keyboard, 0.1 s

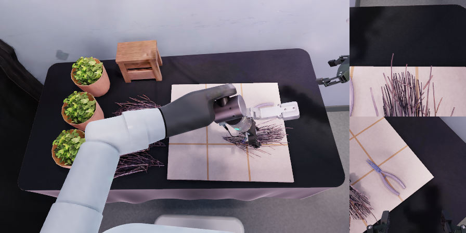R 384 589 388, -45 81 37, 64 1 77, 69. L 209 786 270, 49 87 0, 1 -1 -100, 50. Camera 866, -9 91 41, 100 10 0

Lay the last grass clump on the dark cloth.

L> a1 f1 x41
